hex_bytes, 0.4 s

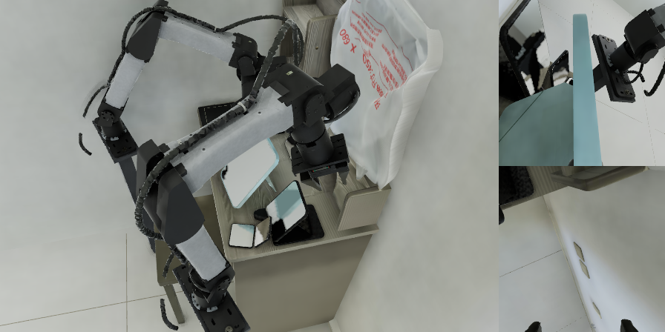R 157 566 460, 41 91 -3, 91 -41 -2, 46. L 13 662 688, 4 40 -91, -78 -56 -28, 9. Camera 832, 0 75 66, 100 0 0

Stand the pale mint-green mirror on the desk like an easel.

8008008008068088007EC79279B871800800800FFF
